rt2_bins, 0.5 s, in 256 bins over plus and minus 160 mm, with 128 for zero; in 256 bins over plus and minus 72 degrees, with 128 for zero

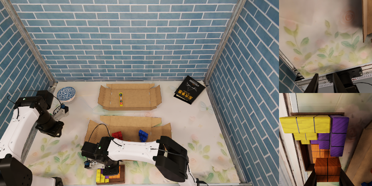R 104 57 70, 0 -1 -100, 100 6 0, 35. L 232 326 169, 0 1 -100, -34 -94 -1, 25. Camera -119 -62 895, 64 -1 -77, -1 -100 0

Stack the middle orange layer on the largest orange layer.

0 130 129 136 130 128 126 175 128 128 128 128 128 128 185
